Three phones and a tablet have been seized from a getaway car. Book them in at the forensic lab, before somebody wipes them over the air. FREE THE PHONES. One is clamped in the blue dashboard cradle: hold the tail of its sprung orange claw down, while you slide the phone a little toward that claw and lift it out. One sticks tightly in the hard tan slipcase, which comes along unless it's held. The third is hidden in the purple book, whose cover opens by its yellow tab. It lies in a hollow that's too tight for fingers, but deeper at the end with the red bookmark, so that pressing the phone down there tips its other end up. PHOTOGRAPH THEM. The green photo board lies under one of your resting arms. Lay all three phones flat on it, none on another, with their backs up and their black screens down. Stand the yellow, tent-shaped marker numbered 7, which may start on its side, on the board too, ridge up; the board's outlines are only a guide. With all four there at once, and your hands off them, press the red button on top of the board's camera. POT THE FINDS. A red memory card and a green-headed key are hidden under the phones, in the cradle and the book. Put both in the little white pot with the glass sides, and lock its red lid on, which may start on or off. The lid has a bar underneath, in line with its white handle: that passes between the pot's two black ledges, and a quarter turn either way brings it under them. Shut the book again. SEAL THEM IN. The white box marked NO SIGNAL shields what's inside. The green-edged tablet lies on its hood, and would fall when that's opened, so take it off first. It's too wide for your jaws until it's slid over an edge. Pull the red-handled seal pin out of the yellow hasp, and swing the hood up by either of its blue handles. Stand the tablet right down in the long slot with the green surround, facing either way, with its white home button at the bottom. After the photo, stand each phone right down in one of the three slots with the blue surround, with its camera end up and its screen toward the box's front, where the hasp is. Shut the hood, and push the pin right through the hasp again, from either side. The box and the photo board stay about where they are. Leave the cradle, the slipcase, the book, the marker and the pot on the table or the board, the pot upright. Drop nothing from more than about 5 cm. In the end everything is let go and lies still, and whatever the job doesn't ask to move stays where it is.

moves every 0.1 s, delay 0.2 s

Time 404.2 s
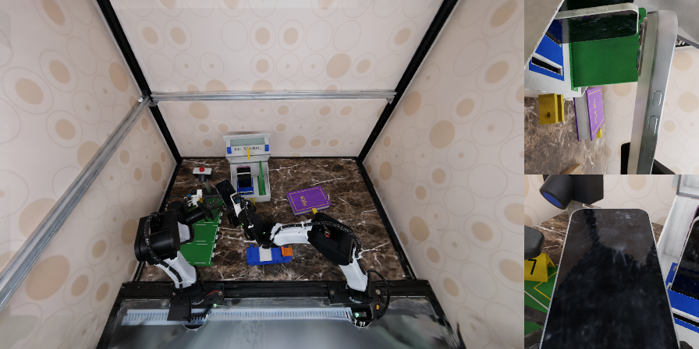C550 R468690364447524581583497555071 L455690366580507559513401495095

R509487508522494484490 L501496508490492510500
R507483507523494483490 L500497508489491511500
R506479505524494484490 L500499508487490513500
R506477504524494484490 L499499507485489514500
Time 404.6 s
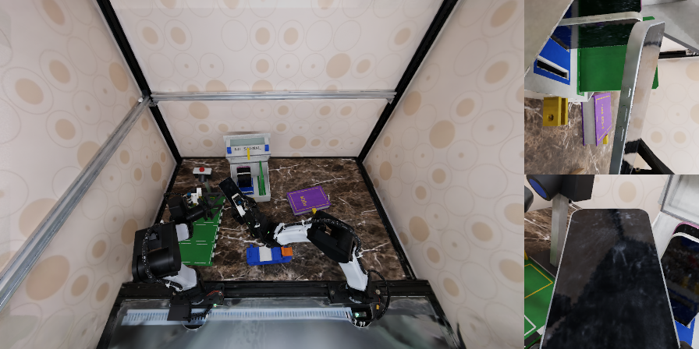C550 R473690368449519584580474555071 L456687367576517562520402501095

R507476503524494484490 L498496507484488517500
R507474503525495485490 L497494507483487518500
R509474503525495486490 L497491506482486520500
R510473503525496487490 L497490504481486521500
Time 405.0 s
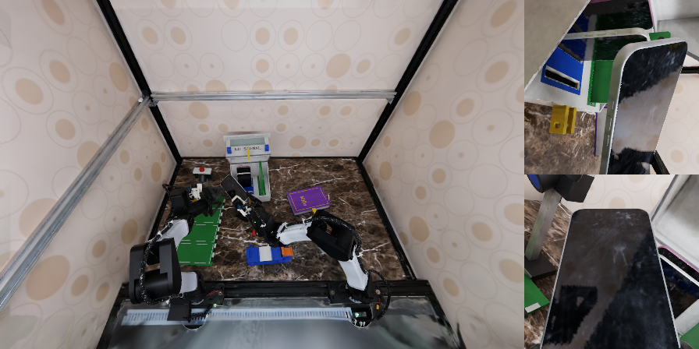C550 R477688370448512585571450550071 L457683370568533566533406513095

R511478502522497488490 L497488504485488518500
R509482501519497491490 L497487504489489515500
R506485500515497493490 L496489503492491512500
R502486498512497496490 L497491502494493509500
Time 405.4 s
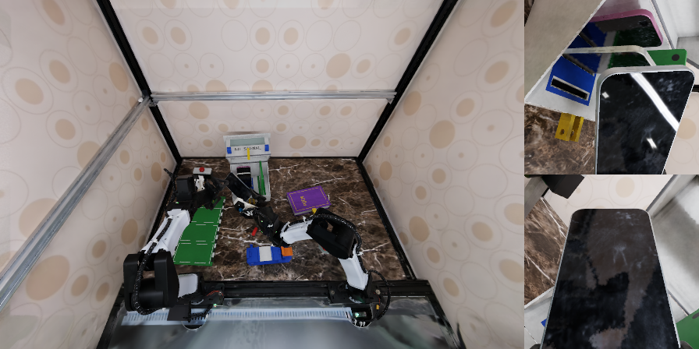C550 R482686373449504586561431539071 L459676373554552566547416527095

R500490498508497497490 L497490504497495506500
R499495497506497498490 L499491505499497504500
R499498497504497498490 L501491505501498503500
R500499498503497498490 L502490506
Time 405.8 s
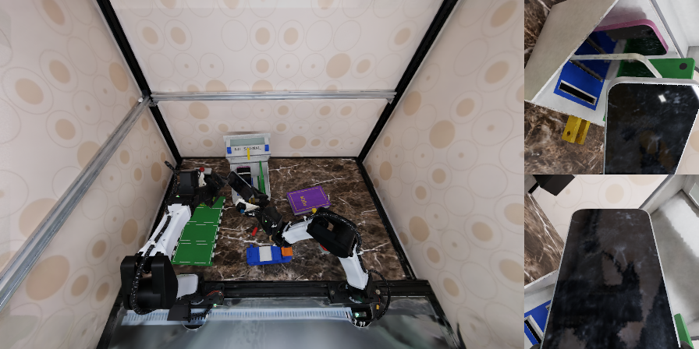C550 R484684374449499586556424532071 L459673374547559566552421533095

R499500498503497499490 L502489507
R499500498502497499490 L502489507
R498500497502497500490 L502489508503500500500
R497501497501497500490 L503490507503500499500
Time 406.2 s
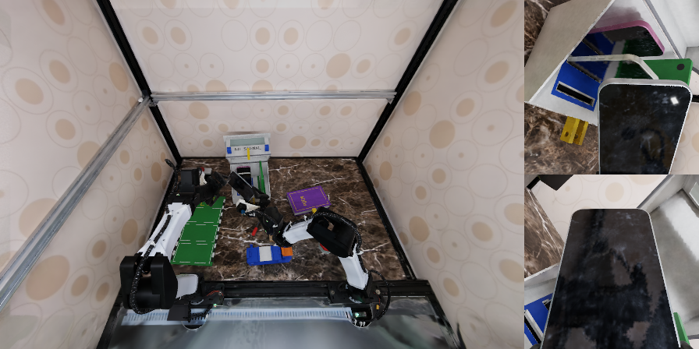C550 R485684374449499586554422531071 L459671374546559566553422533095

R496500497501497500490 L502491506
R496500497501497500490 L502491506503500499500
R496500497501497500490 L502491506503500499500
R496500497501497500490 L502491506
R496500497501497500490 L502491506503500499500
R497500497 L502491506503500499500
R497500498 L502491506
